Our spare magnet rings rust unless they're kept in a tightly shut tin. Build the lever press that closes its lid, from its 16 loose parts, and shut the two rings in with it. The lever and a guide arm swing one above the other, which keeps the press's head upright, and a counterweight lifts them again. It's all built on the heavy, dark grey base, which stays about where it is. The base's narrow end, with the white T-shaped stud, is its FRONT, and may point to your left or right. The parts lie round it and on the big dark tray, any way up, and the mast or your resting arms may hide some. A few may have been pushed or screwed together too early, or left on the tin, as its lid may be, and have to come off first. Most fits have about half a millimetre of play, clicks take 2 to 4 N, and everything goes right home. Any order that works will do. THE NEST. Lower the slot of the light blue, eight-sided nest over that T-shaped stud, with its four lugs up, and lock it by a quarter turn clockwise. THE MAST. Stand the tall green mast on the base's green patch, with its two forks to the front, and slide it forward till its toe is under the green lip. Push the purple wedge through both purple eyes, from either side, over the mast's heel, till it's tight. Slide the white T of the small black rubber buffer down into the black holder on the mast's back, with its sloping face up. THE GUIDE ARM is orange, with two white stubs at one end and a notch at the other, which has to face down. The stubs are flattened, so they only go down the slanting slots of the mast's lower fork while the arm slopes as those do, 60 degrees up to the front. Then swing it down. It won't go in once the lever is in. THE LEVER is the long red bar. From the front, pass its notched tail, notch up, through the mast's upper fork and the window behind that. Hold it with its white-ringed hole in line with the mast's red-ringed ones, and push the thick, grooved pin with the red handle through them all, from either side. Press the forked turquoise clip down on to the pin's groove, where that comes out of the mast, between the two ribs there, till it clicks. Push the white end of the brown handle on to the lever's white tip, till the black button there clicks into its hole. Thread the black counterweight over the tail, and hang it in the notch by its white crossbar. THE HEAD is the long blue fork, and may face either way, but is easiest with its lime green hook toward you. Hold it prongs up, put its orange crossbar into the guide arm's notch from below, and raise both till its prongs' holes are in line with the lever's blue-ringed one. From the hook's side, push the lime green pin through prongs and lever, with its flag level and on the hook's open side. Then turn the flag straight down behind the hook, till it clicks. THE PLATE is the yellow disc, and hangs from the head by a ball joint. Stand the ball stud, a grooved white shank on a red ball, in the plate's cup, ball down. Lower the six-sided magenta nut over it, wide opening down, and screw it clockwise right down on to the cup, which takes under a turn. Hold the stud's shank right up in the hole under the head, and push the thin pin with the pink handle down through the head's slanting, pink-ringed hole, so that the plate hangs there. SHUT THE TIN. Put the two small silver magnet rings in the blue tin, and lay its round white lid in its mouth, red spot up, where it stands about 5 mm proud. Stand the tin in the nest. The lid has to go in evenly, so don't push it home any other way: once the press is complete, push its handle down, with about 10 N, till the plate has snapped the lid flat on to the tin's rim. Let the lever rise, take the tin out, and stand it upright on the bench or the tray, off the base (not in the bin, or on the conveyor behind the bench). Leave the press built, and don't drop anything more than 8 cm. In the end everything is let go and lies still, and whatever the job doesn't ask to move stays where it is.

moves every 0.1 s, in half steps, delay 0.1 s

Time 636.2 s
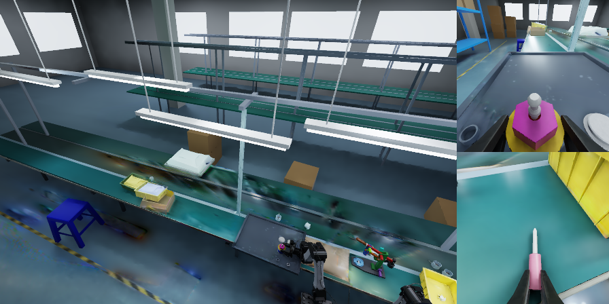C532 R818933424558554561573499431013 L612917527410514541541497591061

R502484501 L500470500
R503484502 L500464500
R506480502 L500466500
R508478503 L500472500
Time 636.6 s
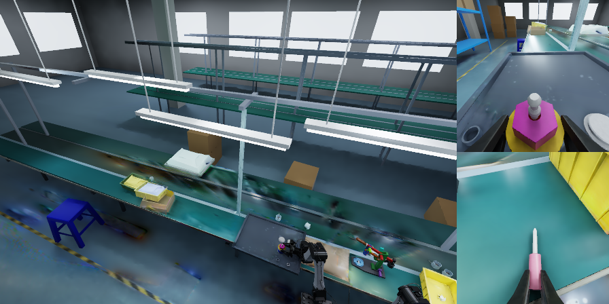C532 R817932424557556561572501431013 L612916527410514541541499591060

R510472503502500494490 L500478500
R515466503502500491490 L500480500
R518468503503500490490 L500478500
R522468504504498488490 L499478502
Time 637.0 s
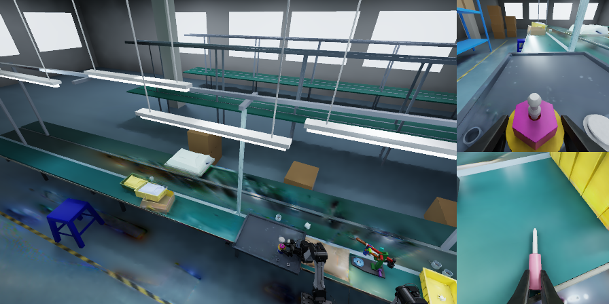C532 R815932424556558560572502431013 L612915527410514541541499591060

R525468506505498486490 L500480503
R525468506505498486490 L502488501
R524468508505498486490
R524468508505498486490
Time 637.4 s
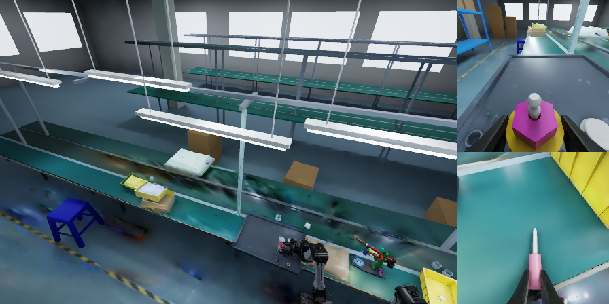C532 R815932423556558559572503430013 L612912527410514541541498591060

R525468506505498486490
R524470505503498485490
R518474506504498488490
R511480506502496491490
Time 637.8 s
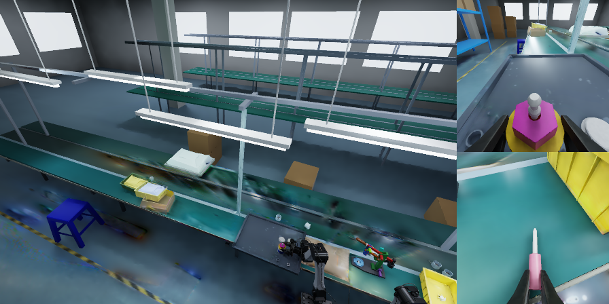C532 R817930424557557559571501430013 L612913527410514541541499591060

R508484506503498492490
R506488505502498494490
R500496503
hold
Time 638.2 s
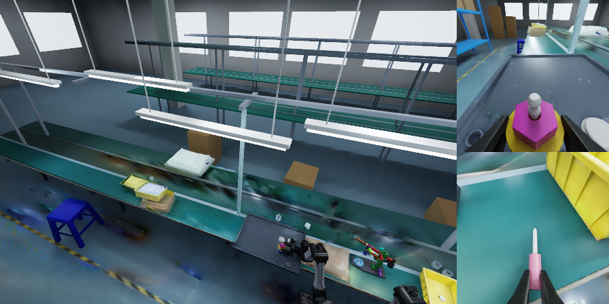C532 R818928424558554560572500431013 L612913527410514541541499591060

hold
hold
hold
hold
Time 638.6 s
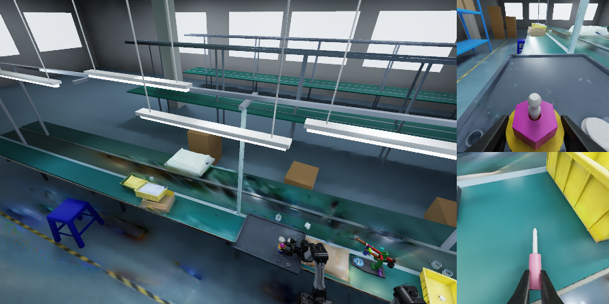C532 R818928424559553561572499431013 L612913527410514541541499591060

R498504499
R498504499 L520484513502512501490
R497504500 L543470526500524500490
R497504500 L566466532500536500490
R497504500 L588472533500546500490
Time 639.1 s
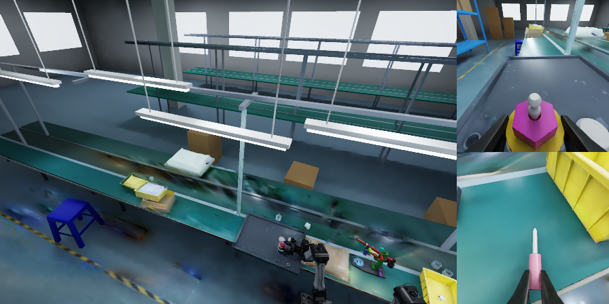C532 R818928424559553561572499431013 L614909529412513545545498589060

R498504499 L575494520494540501490
R497504498 L575510513494540501490
R497504498 L580510512494542501490
R497504500 L570506509497536500490
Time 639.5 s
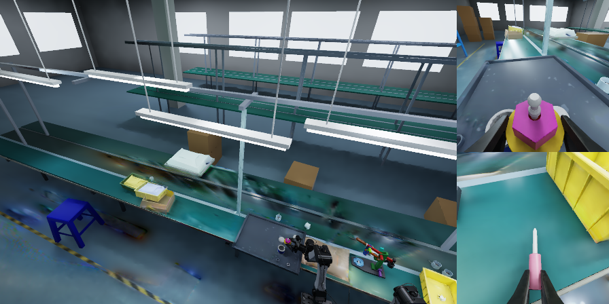C532 R818928424559553561572499431013 L626906533422514561562499579060

R496504502 L579500511500540500490
R497504500 L583500509503542500490
R498504499 L574504505503536500490
R498504499 L581502505503540500490
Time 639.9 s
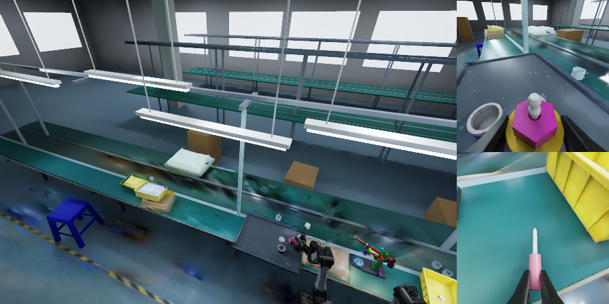C532 R818928424559553561572499431013 L637905535434514574575500566060

R497504500 L586500504503542500490
R497504500 L574500500503536500490
R497504500 L583500499503540500490
L587500497503542500490
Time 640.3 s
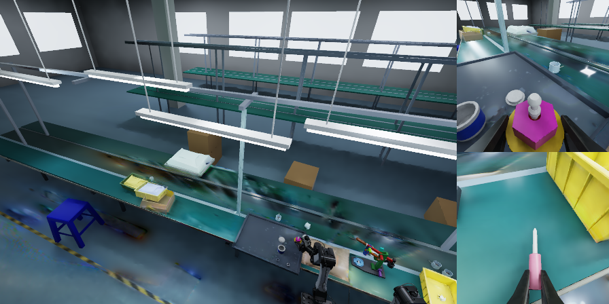C532 R818928424559553561572500431013 L649906536449515584585501552060

L578500495503538500490
R497496500500500503490 L584498495504540498490
R493490502501502506490 L589498494504542498490
R493488502500502507490 L580498489504538498490
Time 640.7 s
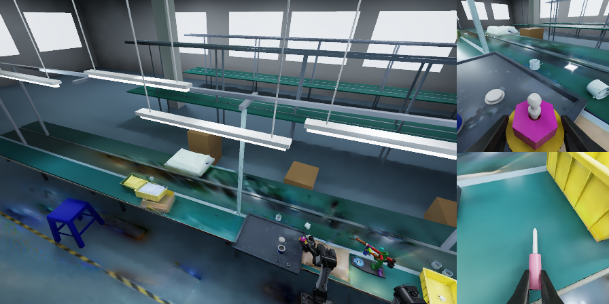C532 R818928424559554561572500431013 L660906537464515592593502536060

R488482506502502511490 L587498487506540499490
R484484508502502514490 L591496485506542499490
R485486507502504514490 L581496485506538499490
R479482512504506518490 L585496483504542498490
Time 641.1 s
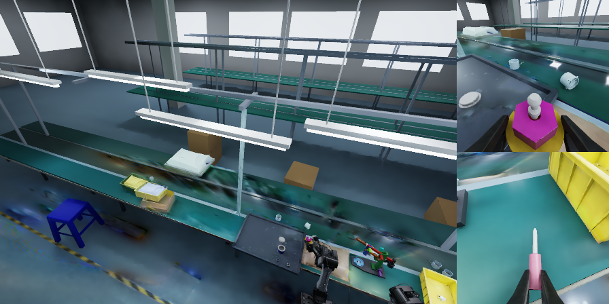C532 R816925425558553562572502431013 L673906536481515597598502519060

R469480515505508524490 L590498479504544498490
R470482513506508522490 L581498478504540498490
R459484522509508529490 L588496475505542496490
R445488531511508536490 L590496472505542496490
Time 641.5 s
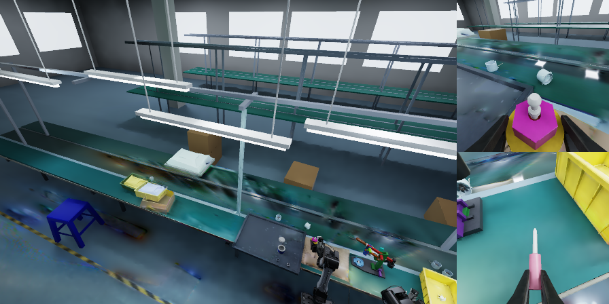C532 R812921429555554564572508431013 L685906535499516599600502501060

R443488533511506536490 L582496473504540498490
R444486536509506534490 L583496472504540498490
R441490539509504539490 L581496471504540498490
R440484545507502538490 L584496470505540496490
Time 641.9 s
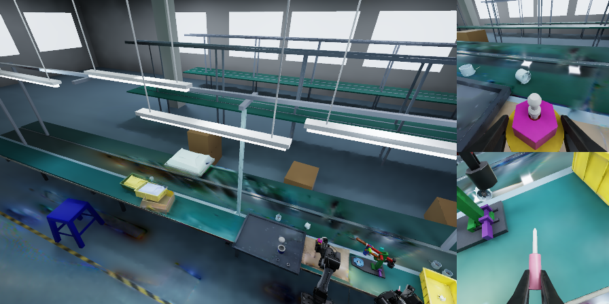C532 R803918436546555570573522435013 L696906533516516597599502483060

R447470545505502534490 L587494470505542496490
R454458546503500530490 L588494468505542496490
R458452546503500527490 L590492469505542496490
R457452545499498524490 L593492469505542496490
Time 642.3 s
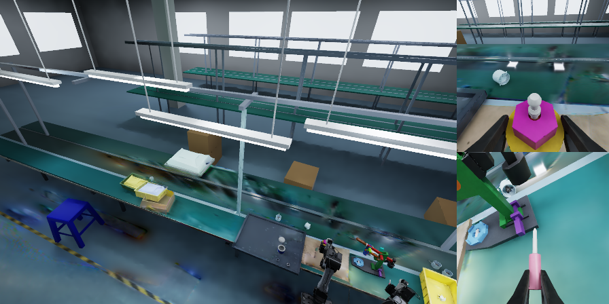C532 R792915446532557576573536442013 L707906529533517593594502466060

R455450544496498522490 L593494469505542496490
R458446541494498518490 L588500468505542496490
R459442539491498516490 L588508465504542498490
R460442538489498514490 L586516464501542498490
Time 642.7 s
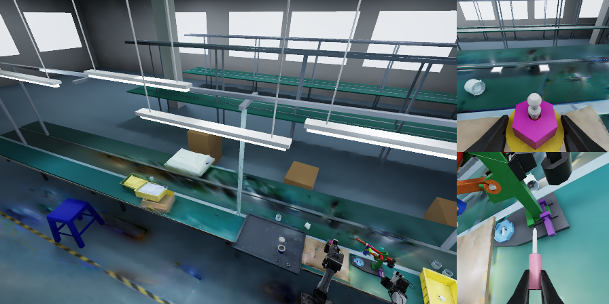C532 R783907456519559578574544449013 L719904525549514586587502450060

R458444536488498513490 L587518460501544498490
R477464518488502509490 L564514470501532498490
R475466517487502508490 L564516468501534498490
R471464523485502507490 L572518463501536498490
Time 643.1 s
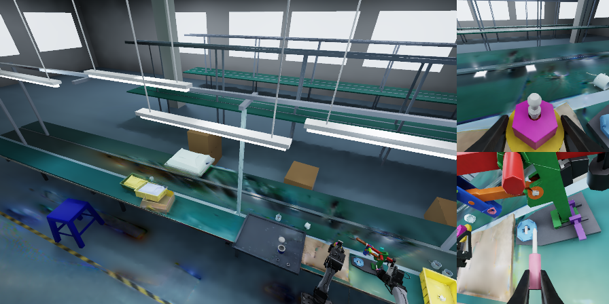C532 R776900463509561578575547454013 L729904521563514577577501437060

R463448533488498503490 L577522460500540500490
R468448533489498502490 L587526450500546500490
R474456528487502500490 L589530447500548500490
R484470518487504500490 L576534451499542502490
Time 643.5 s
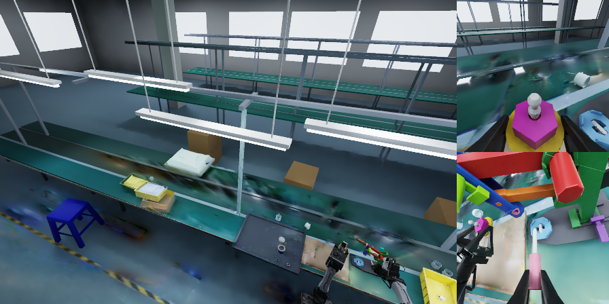C532 R768893470502564577577548457013 L740904517575512566566502425060

R489476514488506499490 L576538447499544502490
R495478514491506498490 L579540444499546502490
R498478513492506497490 L568538451499540502490
R500480513495506496490 L572544446498542503490
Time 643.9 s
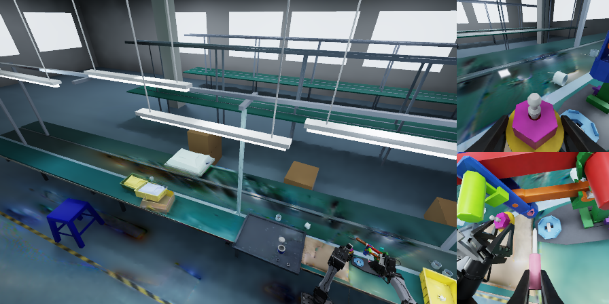C532 R764891474499567574577548458013 L751905511585511551551502414060

R503482512495506496490 L569546447498542503490
R506484509495506496490 L560546452498538503490
R508482506496506495490 L554550453496534505490
R510480500499506494490 L546550457495530506490
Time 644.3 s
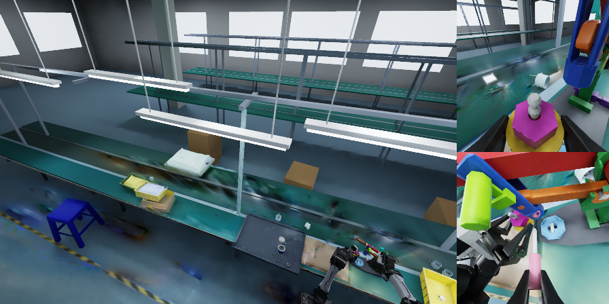C532 R763891476498569573577548457013 L760907507593510536536503407060

R510482497499506494490 L544548460495528506490
R510482497499506494490 L532546467495522506490
R510482497499506494490 L525546469495520506490
R507484498498506496490 L523546472494518505490
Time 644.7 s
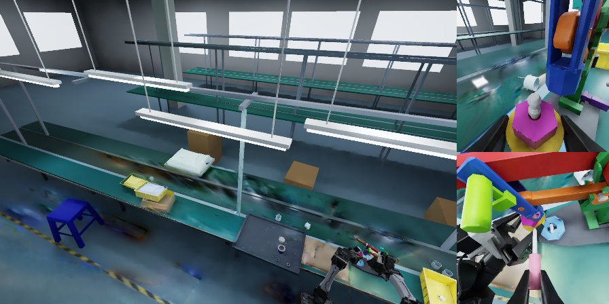C532 R763890477499569573577547456013 L766908504596510528527504404060

R505488496 L525544473494516505490
R504494495 L523544472494516505490
R501500496 L522542474494514505490
L521540475495514504490
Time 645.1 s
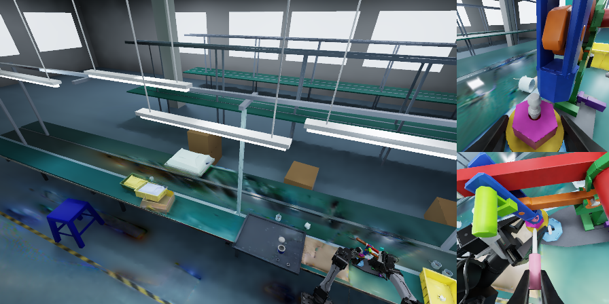C532 R764889476502570572576545454013 L769908502597510523523504403060

L521538478496512505490
R499496502 L515538479496512505490
R499496502 L511540481494510505490
R499496502 L507542480494508505490
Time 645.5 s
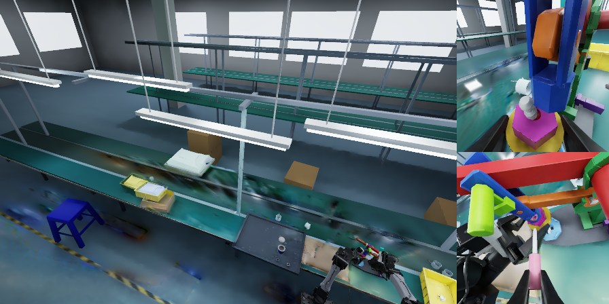C532 R764889476502570571576545454013 L771907501597510521521505402060

R499496502 L506542482494508505490
R499496502 L506542482494508505490
R499496502 L506542482494508505490
L505536484495506504490
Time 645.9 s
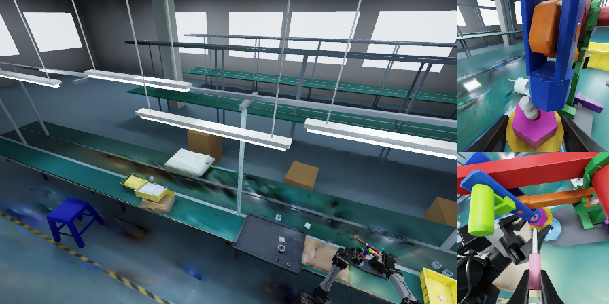C532 R764889476502570571576545454013 L771909501597511520520504402060

L503518490
L501502496
L500494500
L499494502
